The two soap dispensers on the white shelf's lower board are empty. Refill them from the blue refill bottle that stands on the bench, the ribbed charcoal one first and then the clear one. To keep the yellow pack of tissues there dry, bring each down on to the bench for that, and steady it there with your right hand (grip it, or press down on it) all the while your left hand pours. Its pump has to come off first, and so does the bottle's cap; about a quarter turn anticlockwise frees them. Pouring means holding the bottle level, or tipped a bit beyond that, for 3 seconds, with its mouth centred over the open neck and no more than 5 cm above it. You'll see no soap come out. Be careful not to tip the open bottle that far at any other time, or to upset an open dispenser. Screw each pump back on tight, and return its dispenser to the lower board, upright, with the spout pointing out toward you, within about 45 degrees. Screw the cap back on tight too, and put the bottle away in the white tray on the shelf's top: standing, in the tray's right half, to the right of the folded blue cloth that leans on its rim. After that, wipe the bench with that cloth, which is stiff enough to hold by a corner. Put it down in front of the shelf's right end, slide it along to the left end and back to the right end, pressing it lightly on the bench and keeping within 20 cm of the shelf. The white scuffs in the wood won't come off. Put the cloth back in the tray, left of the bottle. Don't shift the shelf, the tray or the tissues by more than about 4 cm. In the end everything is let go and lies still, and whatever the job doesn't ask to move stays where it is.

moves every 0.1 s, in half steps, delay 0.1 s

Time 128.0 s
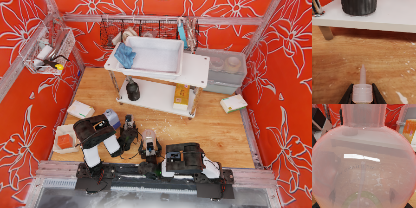C557 R492722337488506599599499512074 L465731367508539592600501491026

L465518474469488521490
L467500475467484519490
L473480473467482513490
L479468473468478509490
L482462465464476508490
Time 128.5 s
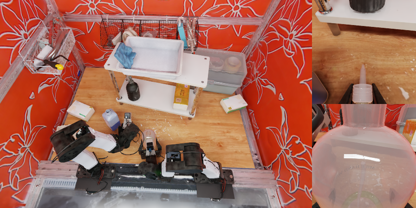C557 R492722337488506599599499512074 L463727365500552586600504498026

L484462457458474508490
L490454450454472506490
L494446444450470504490
L497438436446468502490
L497434430444466500490
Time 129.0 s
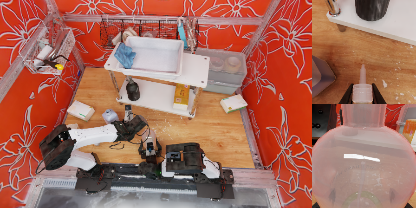C557 R492722337488506599599499512074 L467713361491569572599500512025

L501436424438460499490
L504436420434454497490
L516438417432446491490
L524438413431438483490
L532448412431430477490
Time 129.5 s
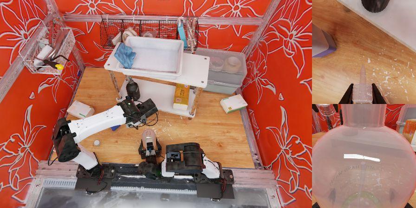C557 R492722337488506599599499512074 L477694352489592539592494540025

L540456414433424471490
L547466422433432469490
L551472428434440465490
L551478436438458461490
L551480440440476457490
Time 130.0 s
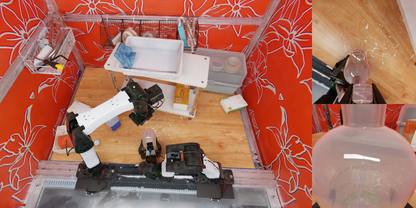C557 R492722337488506599599499512074 L488686343504600505571493570025

L544488446446490456490
L540490452452498456490
L522498461465500468490
L509498472475502477490
L503494482485502485490
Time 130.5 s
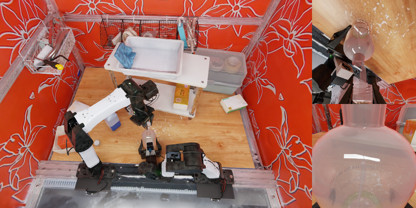C557 R492722337488506599599499512074 L493686336526594478563500578025

L503492488494504490490
L504492490496504494490
L502494490498504496490
L502494490
L500494492
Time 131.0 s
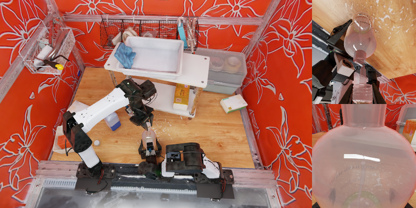C557 R492722337488506599599499512074 L493686335530592475563501578025

L500494492
L498496496
L498498496
hold
hold
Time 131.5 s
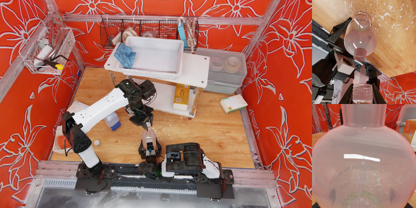C557 R492722337488506599599499512074 L494685335532591474564500577025

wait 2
L500502498500498500490
L500504500
L504512500502498496490
L508516504506500494490
L510530506506500494490
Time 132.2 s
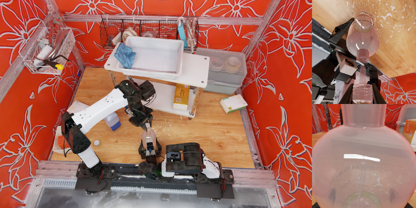C557 R492722337488506599599499512074 L492687333531591473564501577025

L512536507506500494490
L510542508504498496490
L510540508
L512534509504498496490
L512528509
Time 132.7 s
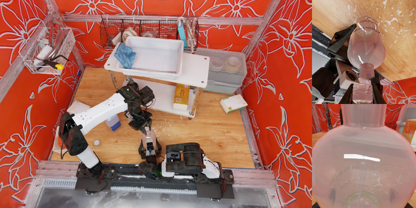C557 R492722337488506599599499512074 L492694333531591473564501577025

L512524509
L510524508502500498490
L498522498500508502490
L490524490498516504490
L487526489498534504490
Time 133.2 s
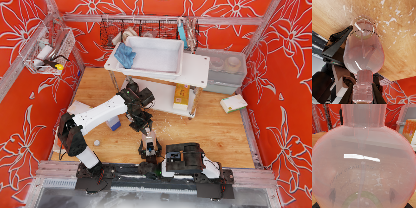C557 R492722337488506599599500512074 L492696333533591474565498576025

L483526489496550506490
L484524491494560510490
L482524491493566514490
L482526491493570514490
L482526491495572512490
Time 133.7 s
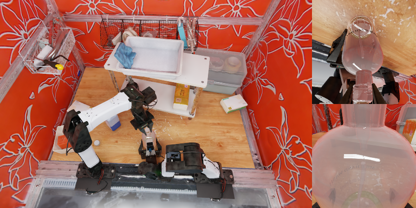C557 R492722337488506599599500512074 L492696333527591467584495554025

L484526493497570512490
L486526495497570512490
L494528496497554512490
L496522496497540512490
L496512496496524510490
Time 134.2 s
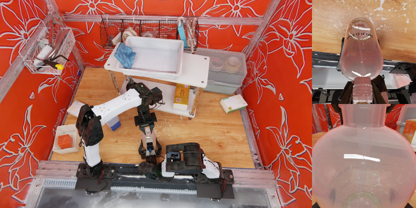C557 R492722337488506599599499512074 L493699333512591460598496520025

L496508496498516508490
L496510496498508508515
L496510496498506508515
L496514510508508510514
L495516522521510511500
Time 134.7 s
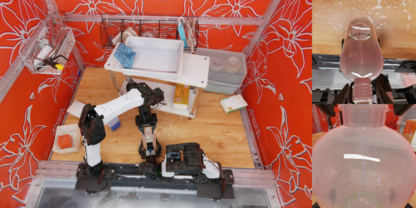C557 R492722337488506599599499512074 L493699333509591460599496513039

L497512530538518510500
L503506534554526506500
L509498528562530501500
L507490522564532497500
L505490514552526496500
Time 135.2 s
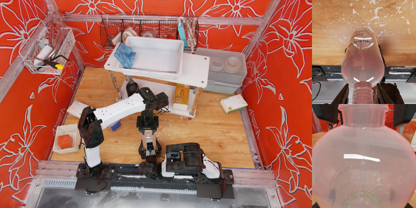C557 R492722337488507599599499513074 L492700333500598479600500498039

L502494510538518496500
L505498516524510497500
L507502520518504497500
L507502520514502497500
L507502518512500497500
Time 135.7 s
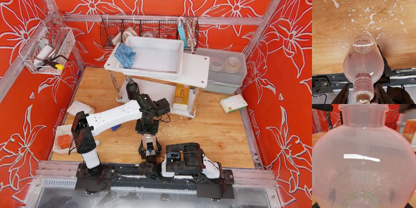C557 R492722337487507599599499513074 L492699332499600494599500487039

L507500516510500498500
L507500514510500496500
L507500512508500496500
L504498508506500498500
L504496504
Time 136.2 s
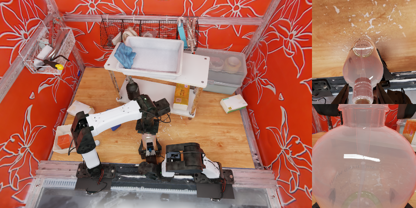C557 R492722337487507599599499513074 L493700334500600498599500487039

L502496502
hold
hold
hold
L500498500500500498460
L500498500500500498460
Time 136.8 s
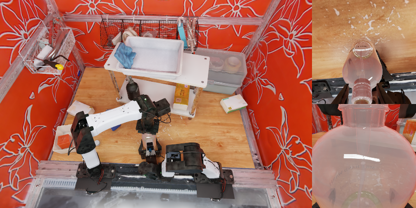C557 R492722337487507599599499513074 L493700334500600499599500487032

L500498500498500498475
L502500500498500500475
L502502500498500500475
L502504498498506500490
L502506498498510500490
L502508496498528500490
L500508494498544500490
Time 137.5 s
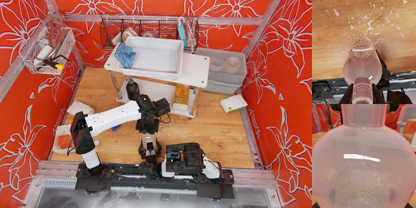C557 R492722337487507599599499513074 L493699334500600499599500484025

L500508494498556500490
L500508494498562500490
L500506494498566500490
L500506494498568500490
L500506494498568500490
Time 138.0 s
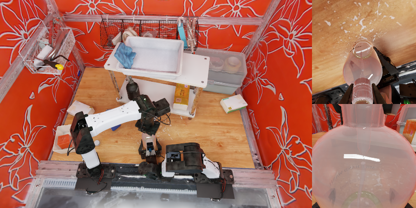C557 R492722336487507599599499513074 L493699334500600499589499454025

L500506494498568500490
L500506494498570500490
L498506494498570500490
L498506494498570502490
L498504496498568502490
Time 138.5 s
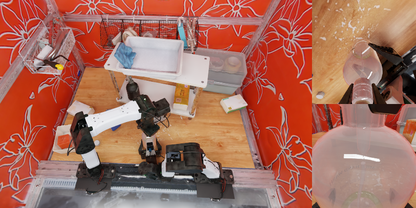C557 R492722336487507599599499513074 L493699334500600499563499423025

L498504496498568502490
L498504496498568502490
L498504496498568502490
L498504496498570502490
L498504496498570502490
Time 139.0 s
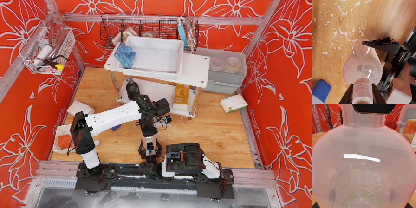C557 R492722336487507599599499513074 L493699334500600499529499404025

L498504496498570502490
L498504496498566502490
L498502498498564502490
L498504498498550502490
L498502498498536502490
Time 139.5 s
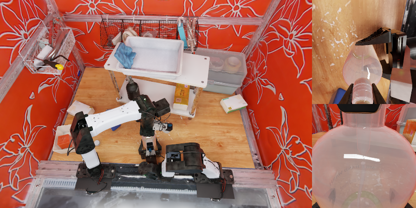C557 R492722337487507599599499513074 L493699334500600498490498400025

L498502498498520502490
L498502500500512502490
L498502500500506502490
hold
hold
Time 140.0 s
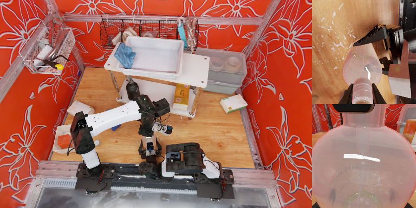C557 R492722337487507599599499513074 L493699334500600498479498402025

hold
hold
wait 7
L498502498498500502514
L498502498498500502510
L498502498498500502509
